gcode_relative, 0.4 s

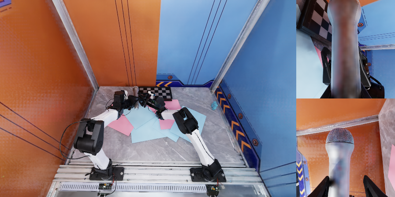R 505 137 156, 44 88 20, -8 26 -96, 54. L 454 140 172, 68 -62 -39, 10 -45 89, 32. Camera -140 54 873, 65 1 -76, 1 -100 0

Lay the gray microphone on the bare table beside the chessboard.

T1 G91 G1 X-7.4 Y-39.7 Z-9.1 A-1.5 B0.2 C-0.8 S54.5
T2 G91 G1 X1.5 Y2.6 Z-0.2 A0.5 B-0.2 C0.1 S0.0
